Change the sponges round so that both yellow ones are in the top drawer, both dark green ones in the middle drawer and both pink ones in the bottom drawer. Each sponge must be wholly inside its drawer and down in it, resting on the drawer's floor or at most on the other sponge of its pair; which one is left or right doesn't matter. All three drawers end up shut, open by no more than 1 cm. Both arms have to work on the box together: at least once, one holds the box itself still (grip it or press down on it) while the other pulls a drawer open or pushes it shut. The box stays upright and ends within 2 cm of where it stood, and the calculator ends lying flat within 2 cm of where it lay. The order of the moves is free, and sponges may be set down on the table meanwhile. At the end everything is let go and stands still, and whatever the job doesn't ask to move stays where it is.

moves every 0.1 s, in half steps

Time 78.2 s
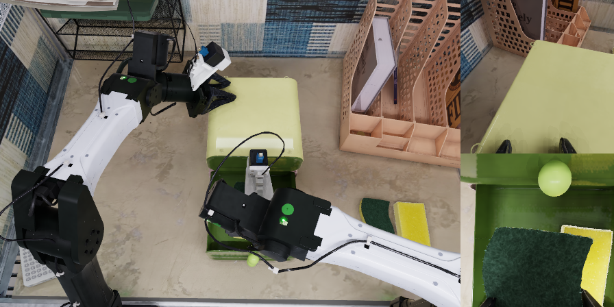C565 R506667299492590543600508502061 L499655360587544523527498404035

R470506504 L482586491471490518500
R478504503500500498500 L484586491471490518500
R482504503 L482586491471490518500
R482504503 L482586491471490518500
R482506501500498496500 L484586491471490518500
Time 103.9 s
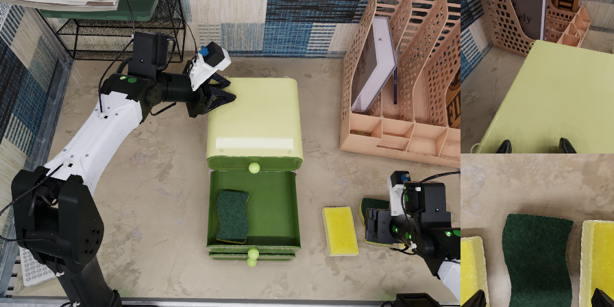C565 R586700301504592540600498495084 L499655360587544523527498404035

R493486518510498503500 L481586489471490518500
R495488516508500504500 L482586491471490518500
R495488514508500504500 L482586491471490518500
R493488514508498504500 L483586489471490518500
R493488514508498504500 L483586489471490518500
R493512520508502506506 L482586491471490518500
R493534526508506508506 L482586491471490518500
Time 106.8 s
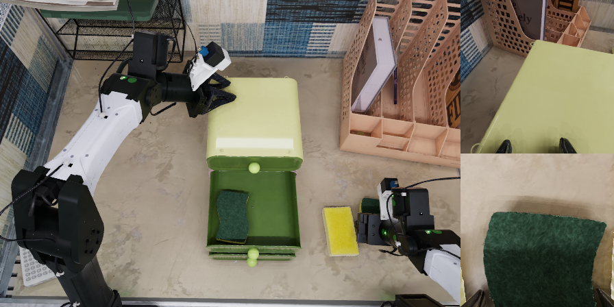C565 R585713302503593537600500494082 L499655360587544523527498404035

R502496506502500500490 L482586491471490518500
R502496506502502498490 L482586491471490518500
R502496506502502500490 L482586491471490518500
R502496508502502500490 L481586489471490518500
R504496508502502498490 L482586491471490518500
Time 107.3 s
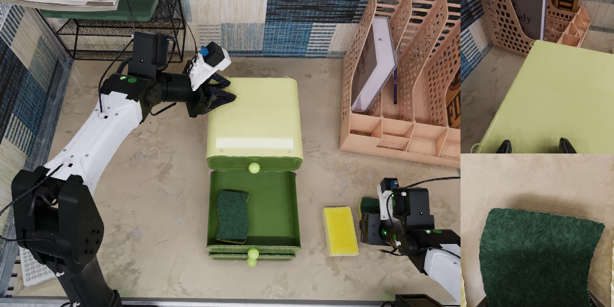C565 R585713301502593537600500494064 L499655360587544523527498404035

R502496508502502498490 L481586489471490518500
R502496508502502498490 L482586491471490518500
R504496508502502498490 L482586491471490518500
R504496508502502498490 L482586491471490518500
R504496508502502498495 L482586491471490518500
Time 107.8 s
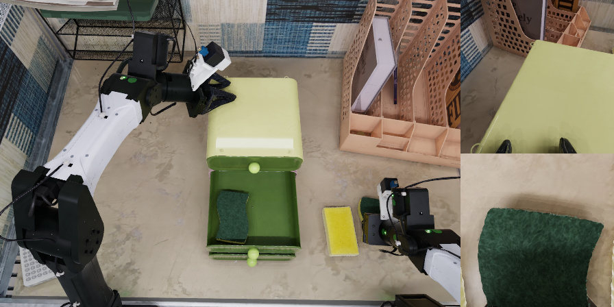C565 R585713301502593537600500494056 L499655360587544523527498404035

R504496508502502498495 L481586489471490518500
R504452508502502498495 L482586491471490518500
R502410508502502500505 L482586491471490518500
R493372510 L482586491471490518500
R480358507 L481586489471490518500
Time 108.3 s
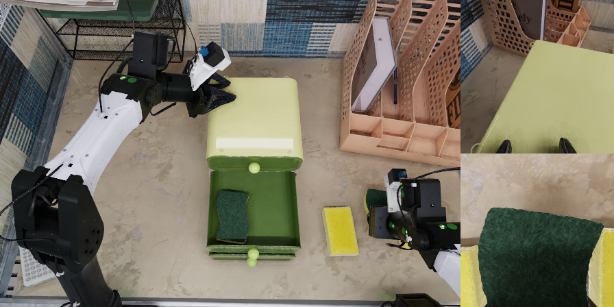C565 R585699304503592540600500494056 L499655360587544523527498404035

R459376486 L482586491471490518500
R440392469492502498500 L482586491471490518500
R430400466492506498500 L482586491471490518500
R430400468494510498500 L483586489471490518500
R429406474496514498500 L481586489471490518500
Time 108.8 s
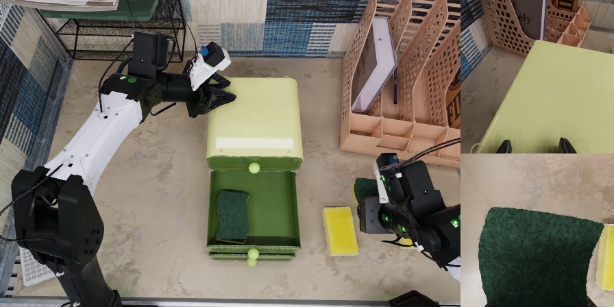C565 R569677301500592539600500501056 L499655360587544523527498404035

R425414478498516496500 L482586491471490518500
R425434486500516496500 L483586489471490518500
R430450494504516496500 L482586491471490518500
R438462499506516496500 L482586491471490518500
R434470505508514496500 L482586491471490518500
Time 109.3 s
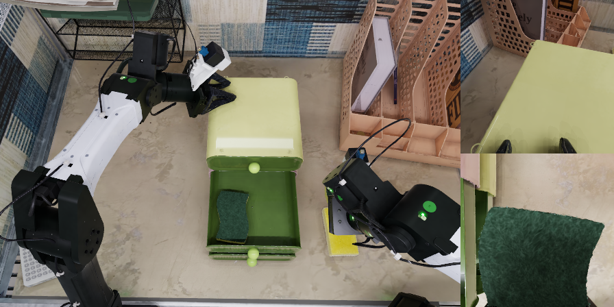C565 R552667297503593536600496502056 L499655360587544523527498404035

R427476512510512497500 L482586491471490518500
R423482516510510497500 L481586489471490518500
R419490518510506497500 L482586491471490518500
R419492520512504499500 L481586489471490518500
R421494520512504499500 L482586491471490518500
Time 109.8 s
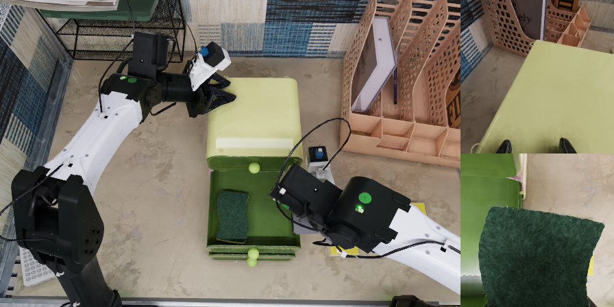C565 R536667298507593536600491503056 L499655360587544523527498404035

R443492519512504501500 L482586491471490518500
R449490519512504503500 L482586491471490518500
R455490518512504503500 L481586489471490518500
R451488519512502503500 L482586491471490518500
R455490516510502503500 L482586491471490518500
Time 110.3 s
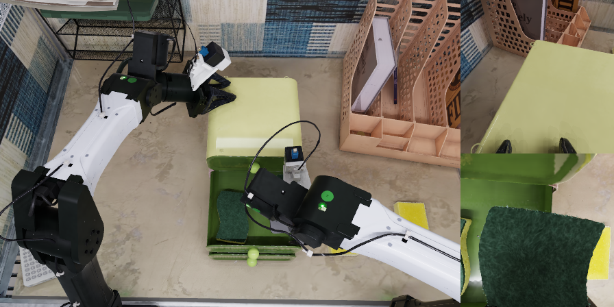C565 R528668299508592538599490503056 L499655360587544523527498404035

R461490516510502503500 L482586491471490518500
R467488516510502503500 L481586489471490518500
R469488516510502503500 L482586491471490518500
R471490514510502503500 L482586491471490518500
R469492514510502501500 L482586491471490518500
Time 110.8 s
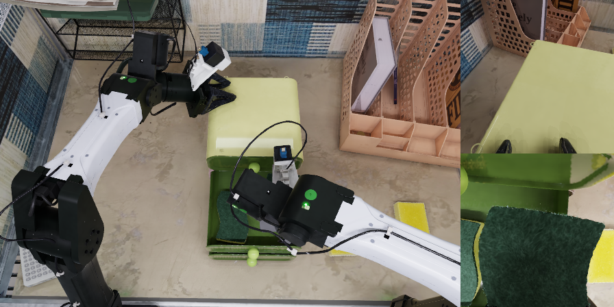C565 R523669300509592539599489504055 L499655360587544523527498404035

R471490512510502501500 L483586489471490518500
R477490511510502503500 L481586489471490518500
R483488511508502504500 L482586491471490518500
R487488513508502506500 L482586491471490518500
R489488513508502504500 L482586491471490518500
R487488511508502504500 L482586491471490518500
R489488511508502504500 L482586491471490518500
R489488511508502504500 L482586491471490518500
R487488511508502504500 L482586491471490518500
R487488511508502504500 L482586491471490518500
R487488513508502504500 L482586491471490518500
R487488513508502506500 L483586489471490518500
R487488513508502506500 L482586491471490518500
R487488511508502504500 L482586491471490518500
R489488511508502504500 L481586489471490518500
R489488511508502504500 L483586489471490518500
R489488511508502504500 L482586491471490518500
R489488511508502504500 L482586491471490518500
R489488511508502504500 L482586491471490518500
R487488511508502504500 L482586491471490518500
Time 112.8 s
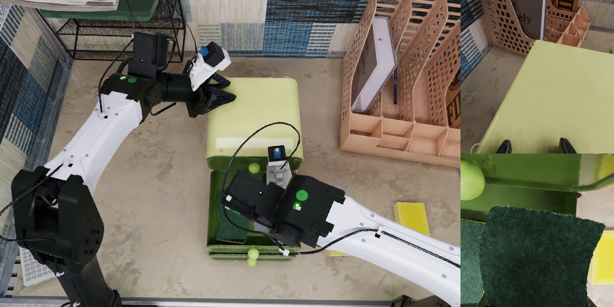C565 R521669301509592539599489504055 L499655360587544523527498404035

R487488513508502504500 L483586489471490518500
R489490511508502504500 L482586491471490518500
R490492509506502504500 L482586491471490518500
R490494507506502504500 L483586489471490518500
R492494506 L483586489471490518500
R492494506 L482586491471490518500
R492494506506502502500 L482586491471490518500
R492494504508500502500 L482586491471490518500
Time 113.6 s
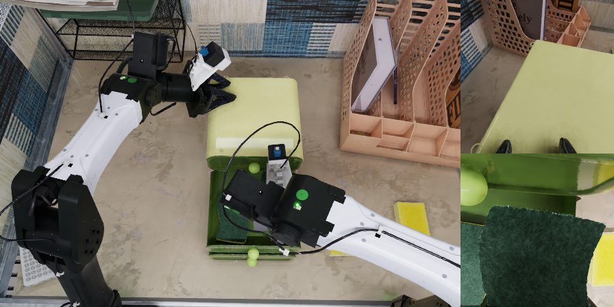C565 R521668301509591540599489503055 L499655360587544523527498404035

R492494504508500504500 L481586489471490518500
R492494504508500504500 L483586489471490518500
R494494504506502502500 L482586491471490518500
R496496504506502502500 L482586491471490518500
R496496502506502502500 L481586489471490518500
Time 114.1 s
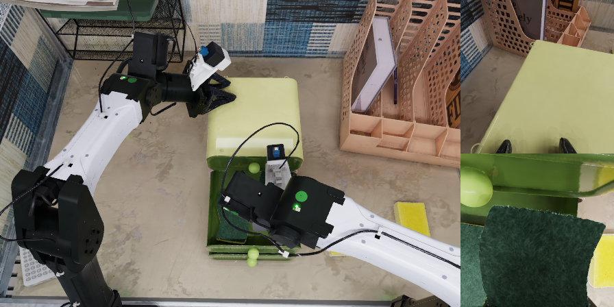C565 R520668301508591542599490503055 L499655360587544523527498404035

R496496502 L483586489471490518500
R496496502 L483586489471490518500
R498496504 L482586491471490518500
R498496504 L482586491471490518500
R496496504 L483586489471490518500
R498496504 L482586491471490518500
R498496504 L482586491471490518500
R498496504 L482586491471490518500
R498496504 L483586489471490518500
R498496504 L481586489471490518500
R496498502 L482586491471490518500
R498498502 L482586491471490518500
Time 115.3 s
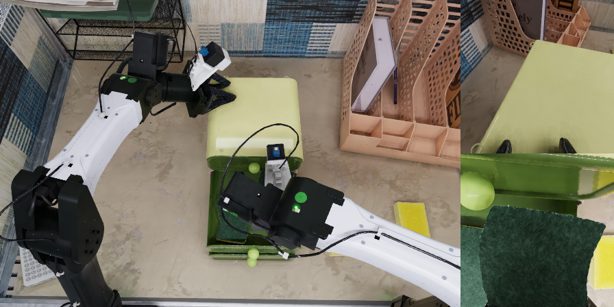C565 R520668302508590543599490503055 L499655360587544523527498404035

L483586489471490518500
L482586491471490518500
L482586491471490518500
R494530502 L482586491471490518500
R488558507 L481586489471490518500
R484566509 L482586491471490518500
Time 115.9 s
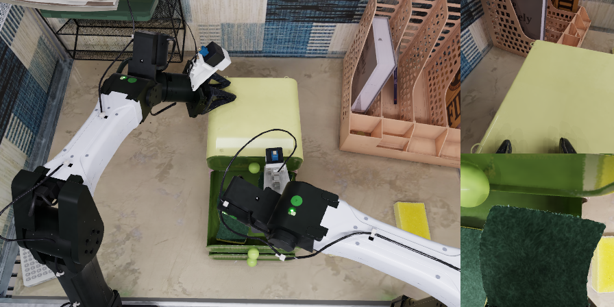C565 R520672302509590543599489503055 L499655360587544523527498404035

R482570509 L482586491471490518500
R483574511 L483586489471490518500
R490584507 L481586489471490518500
R490586507 L482586491471490518500
R494568504 L482586491471490518500
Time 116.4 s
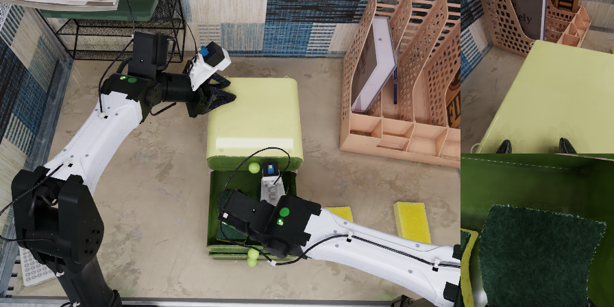C565 R520686301509590543599488503055 L499655360587544523527498404035

R498550504 L482586491471490518500
R496526504502500504518 L483586489471490518500
R496512506502500504518 L482586491471490518500
R494506504500500504512 L482586491471490518500
R500508500 L482586491471490518500
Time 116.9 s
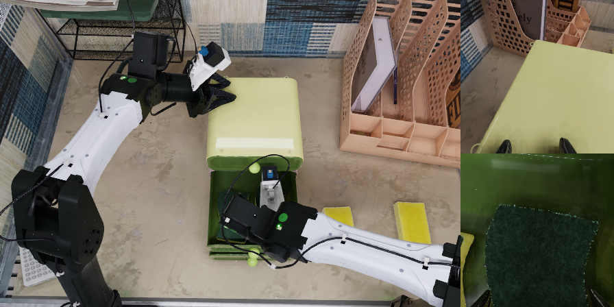C565 R520691302507589545600491502072 L499655360587544523527498404035

R504506500 L482586491471490518500
R504506500 L482586491471488518500
R508484494 L482586491471490518500
R511464487 L482586491471490518500
R513432485 L482586491471490518500
R511404485 L482586491471490518500
R497378478 L481586489471490518500
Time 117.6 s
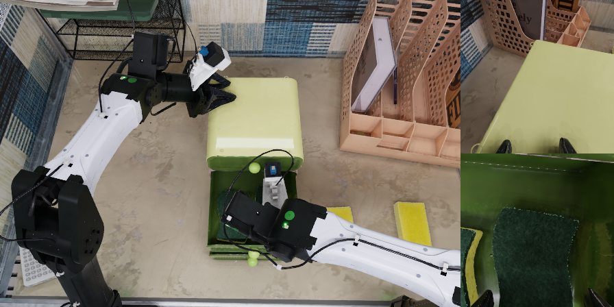C565 R520685301507589545600491502072 L499655360587544523527498404035

R488368467 L482586491471490518500
R485404441500502498495 L481586489471490518500
R490444422502504498495 L482586491471490518500
R495484412504506494500 L482586491471490518500
R494498416508508498494 L481586489471490518500
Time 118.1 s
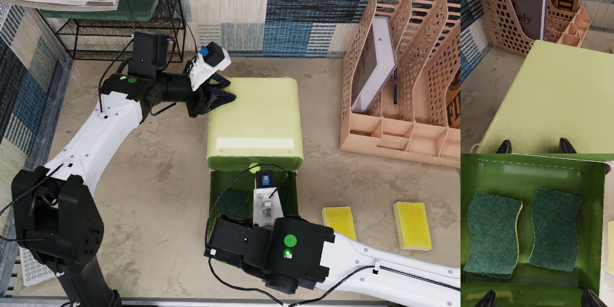C565 R513667290501588548600496505068 L499655360587544523527498404035

R486502423512512503495 L482586491471490518500
R482508427514514505500 L482586491471490518500
R489540446518514503500 L482586491471490518500
R496568466522512499500 L482586491471490518500
R501584484522512499500 L481586489471490518500
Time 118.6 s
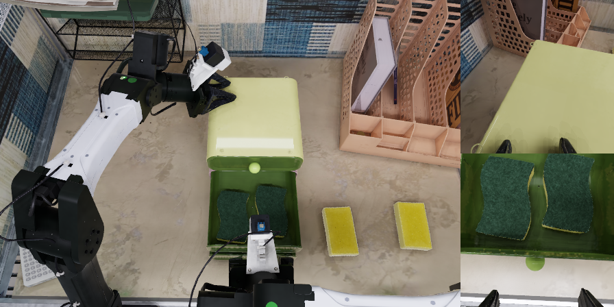C565 R509671275500583555600498503063 L499655360587544523527498404035

R494584506526508503500 L482586491471490518500
R489582527528506505500 L482586491471490518500
R490562531526504505500 L482586491471488518500
R486538549526504505500 L481586489471490518500
R485514567526502507500 L482586491471490518500
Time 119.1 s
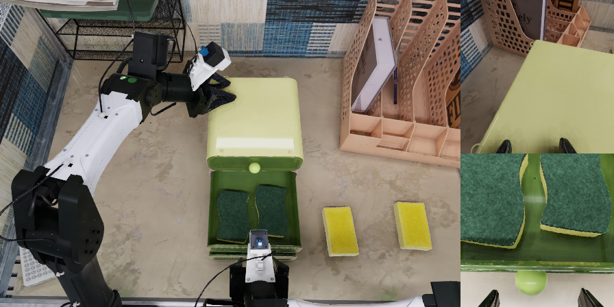C565 R510686277502575566600497500063 L499655360587544523527498404035

R490502587534500504500 L481586489471490518500
R497500602540500498500 L482586491471490518500
R497494588538498496500 L481586489471490518500
R495488590540498498500 L482586491471488518500
R495488596542498496500 L482586491471490518500
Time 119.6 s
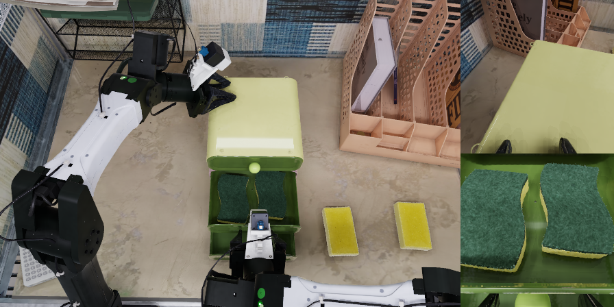C565 R510687293501560580600500499063 L499655360587544523527498404035

R497488592540498496500 L482586491471490518500
R495486596542498496500 L482586491471490518500
R491484599542498498500 L481586489471490518500
R489482593540500498500 L481586489471490518500
R487482589532500498500 L482586491471490518500
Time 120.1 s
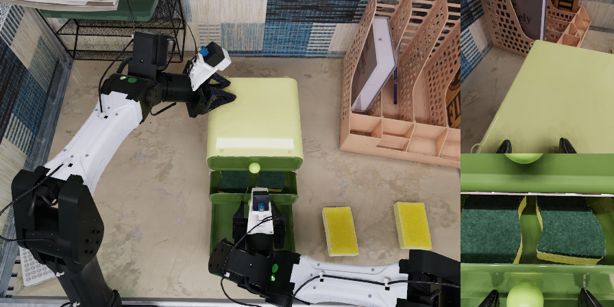C565 R511688310502541591600498499063 L499655360587544523527498404035

R484482581526500499500 L482586491471490518500
R486482575516498501500 L482586491471490518500
R490486569512498501500 L482586491471490518500
R490490547506498502500 L481586489471490518500
R487498527 L482586491471488518500
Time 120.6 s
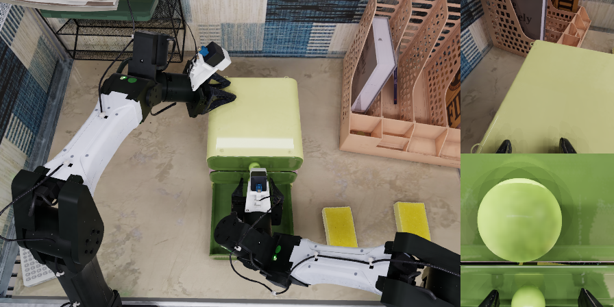C565 R511685321504532595600498497063 L499655360587544523527498404035

R487478483 L482586491471490518500
R485458451 L482586491471490518500
R490416458 L481586489471490518500
R493374478 L481586489471490518500
R503394512 L482586491471490518500
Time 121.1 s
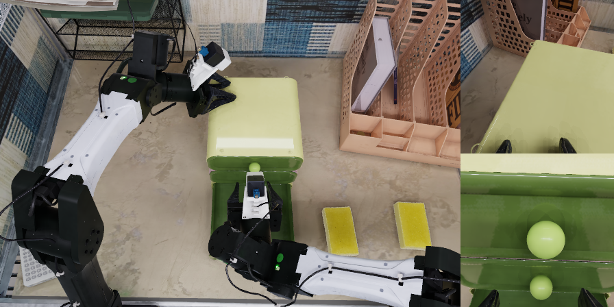C565 R509676315500533594600498501063 L499655360587544523527498404035

R507438520 L482586491471490518500
R511486521498502492500 L481586489471490518500
R507502524497500490500 L481586489471490518500
R501496526 L482586491471488518500
R495494526 L482586491471488518500
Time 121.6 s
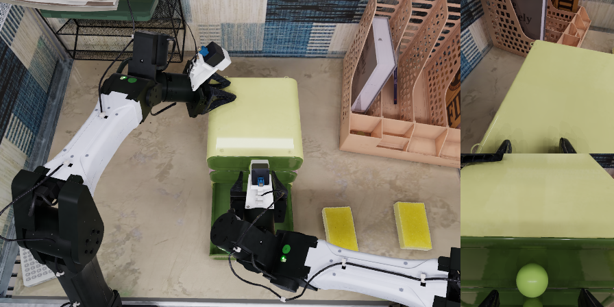C565 R511668318502532595600498498063 L499655360587544523527498404035

R491494522 L481586489471490518500
R487494517 L481586489471490518500
R485496513498496504500 L482586491471490518500
R485496511498496504500 L482586491471490518500
R485496511498496504500 L481586489471490518500
R485496511498496504500 L481586489471488518500
R485496511498496504500 L482586491471490518500
R485496511498496506500 L482586491471490518500
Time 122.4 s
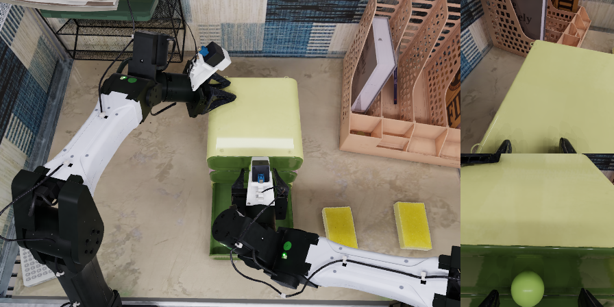C565 R511668319503531595600496498063 L499655360587544523527498404035

R485496511498496506500 L482586491471490518500
R486496509498496504500 L482586491471490518500
R486496509 L481586489471490518500
R488496507 L482586491471488518500
R488496507 L481586489471490518500
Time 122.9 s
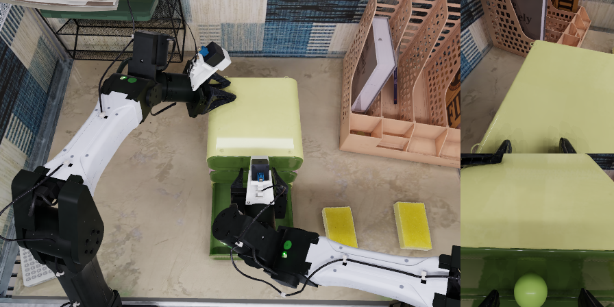C565 R511668320502532595600497499063 L499655360587544523527498404035

R488496507 L482586491471490518500
R488496507 L482586491471490518500
R488496509 L481586489471490518500
R488498507 L481586489471490518500
R490498507 L482586491471490518500
R490498507 L482586491471488518500
R490498507 L481586489471490518500
R490498507 L481586489471490518500
R490498507 L482586491471490518500
R490498507 L481586489471490518500
R492498504 L482586491471490518500
R496500502 L481586489471490518500
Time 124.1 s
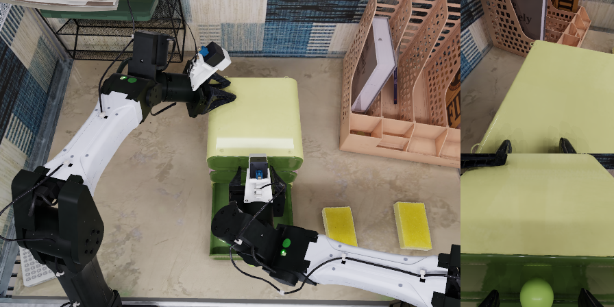C565 R510667320501532595600498499063 L499655360587544523527498404035

L481586489471490518500
L482586491471488518500
R498500502500500500495 L481586489471490518500
R498500502500500500495 L482586491471490518500
R498500502500500500490 L482586491471490518500
R500500500500500502490 L481586489471490518500
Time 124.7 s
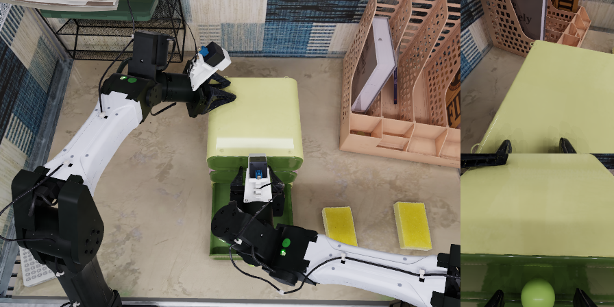C565 R509667321501532595600498500056 L499655360587544523527498404035

R500498500500500502490 L481586489471490518500
R500498500500500500490 L481586489471490518500
R500500500500500500490 L482586491471490518500
R500500500500500500490 L481586489471490518500
R500500500500500500490 L482586491471490518500
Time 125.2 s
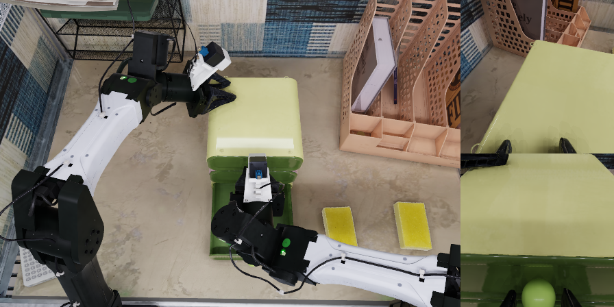C565 R509667321501532595600498500035 L499655360587544523527498404035

R500500500500500500490 L481586489471490518500
R500500500500500500490 L481586489471490518500
R500500500500500500490 L482586491471488518500
R500498500500500500490 L482586491471490518500
R502498500500502500490 L482586491471490518500
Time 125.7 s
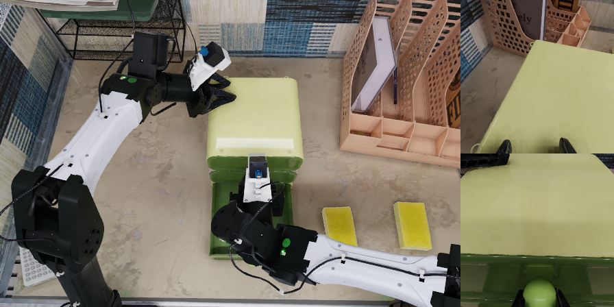C565 R509667321501532595600498500023 L499655360587544523527498404035

R502500500500502500495 L481586489471490518500
R502500500500502500495 L482586491471490518500
R503500478498502500495 L482586491471490518500
R504500458498502500505 L481586489471490518500
R508500429490502501500 L481586489471490518500
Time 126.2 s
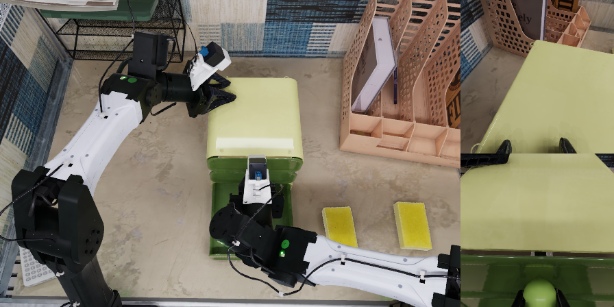C565 R509667319501533594600498499023 L499655361587544523527498404035

R511500407484502499500 L482586491471488518500
R513502411480502499500 L481586489471488518500
R515502407476500499500 L481586489471490518500
R519502403474500499500 L481586489471490518500
R519502409474500497500 L481586489471490518500
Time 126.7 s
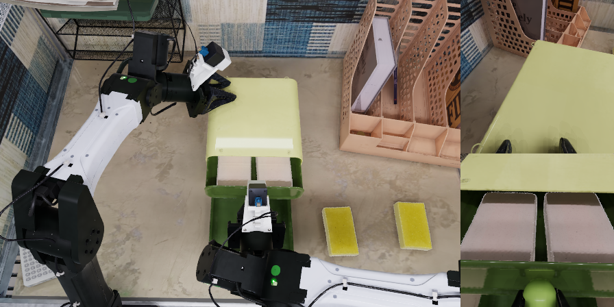C565 R508667305501542591600499499023 L499655361587544523527498404035

R519502405474502497500 L481586489471488518500
R519502405474502497500 L481586489471488518500
R520502413478504495500 L481586489471490518500
R521502411478504495500 L481586489471490518500
R521502407478504493500 L481586489471490518500
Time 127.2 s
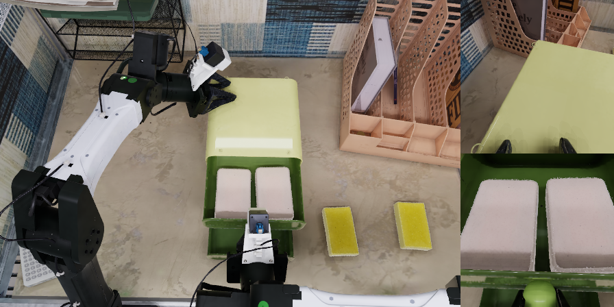C565 R507668287499557583600501500023 L499655361587544523527499404035

R520502429484504495500 L481586489471490518500
R519502439486502495500 L481586489471490518500
R519502449488504493500 L481586489471490518500
R518502461490502493527 L481586489471490518500
R519502473494502492527 L481586489471490518500
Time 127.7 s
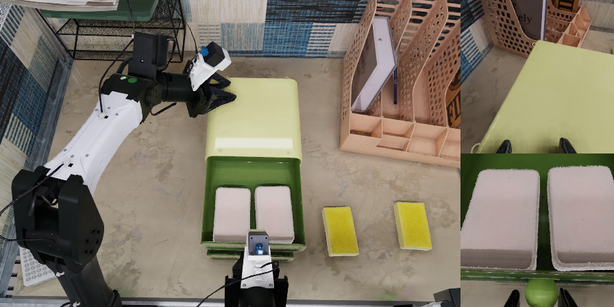C565 R506668276498564577600503500040 L499655361587544523527499404035

R521502487497502490518 L481586489471490518500
R524500493499502490500 L481586489471490518500
R522498495501500490500 L481586489471488518500
R520498495501500490500 L481586489471490518500
R517468481489500491500 L481586489471490518500
